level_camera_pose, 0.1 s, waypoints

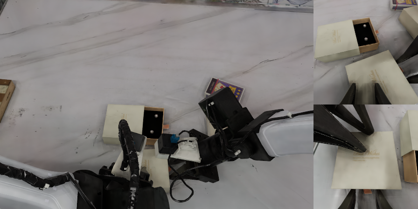R 42 680 281, -70 71 -7, -8 2 100, 32. L -41 657 270, 22 64 74, 96 2 -29, 31. Camera 707, 0 83 55, 100 -1 0
R511670320430571493492502600032 L490664318522564574596502471031

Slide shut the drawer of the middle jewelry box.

R511670321430571494492501600032 L490662318521563575596501472031
